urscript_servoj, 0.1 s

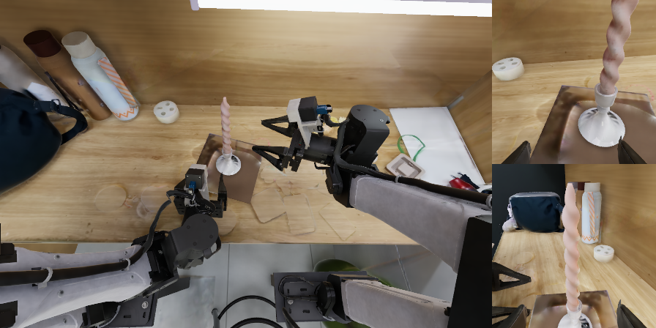R joints -3 86 31 41 -72 -11, 317 -99 193, 34 94 -7, 94 -34 -2, 68. L joints -63 94 17 53 -56 -18, 265 34 95, 97 -8 -22, -9 -100 -2, 68. Camera 63 -48 547, 47 -3 -88, -2 -100 2
servoj([-0.0476, 1.4945, 0.5382, 0.7153, -1.2632, -0.1933]) # right
rq_move(66) # right
servoj([-1.0981, 1.6453, 0.3026, 0.9322, -0.9737, -0.3151]) # left
rq_move(66) # left

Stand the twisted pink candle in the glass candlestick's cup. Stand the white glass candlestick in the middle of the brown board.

halt
